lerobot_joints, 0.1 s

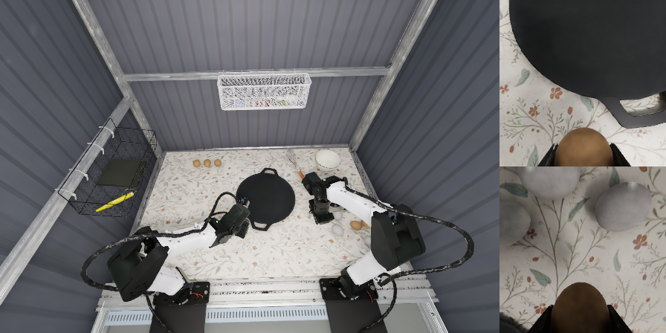R joints 20 91 61 -63 10 101, 249 -245 80, 2 -18 -98, -99 -15 1, 41. L joints -47 82 36 -11 -13 -18, 251 88 63, 54 -24 -80, -42 -91 -1, 41. Camera -132 45 890, 64 0 -77, -2 -100 -2
{"right_j1.pos": 20.3, "right_j2.pos": 91.1, "right_j3.pos": 60.7, "right_j4.pos": -62.6, "right_j5.pos": 10.2, "right_j6.pos": 101.4, "right_grip.pos": 44, "left_j1.pos": -47.5, "left_j2.pos": 81.6, "left_j3.pos": 36.4, "left_j4.pos": -10.9, "left_j5.pos": -13.5, "left_j6.pos": -18.4, "left_grip.pos": 44}

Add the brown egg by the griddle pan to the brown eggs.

{"right_j1.pos": 28.0, "right_j2.pos": 90.3, "right_j3.pos": 61.1, "right_j4.pos": -62.5, "right_j5.pos": 9.9, "right_j6.pos": 103.4, "right_grip.pos": 40, "left_j1.pos": -39.4, "left_j2.pos": 84.1, "left_j3.pos": 38.9, "left_j4.pos": -9.0, "left_j5.pos": -9.5, "left_j6.pos": -12.5, "left_grip.pos": 39}
